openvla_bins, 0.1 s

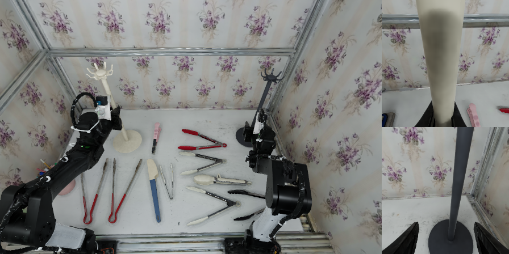R 298 -13 944, 10 -65 75, 99 7 -7, 70. L -309 -75 839, 13 -68 72, 99 11 -8, 17. Camera 891, 2 -65 -76

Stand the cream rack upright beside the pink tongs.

128 128 128 128 128 128 192 128 128 128 128 128 128 0
